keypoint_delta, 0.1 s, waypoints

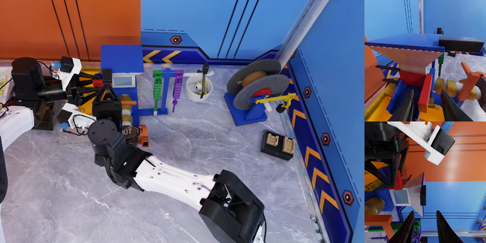R -112 591 424, -14 1 99, 1 -100 1, 35. L -160 667 502, 93 10 35, 36 -2 -93, 43. Camera 847, 12 85 51, 99 -14 0

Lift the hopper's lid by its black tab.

R500499500501498499501507500 L500498502502499495499498504
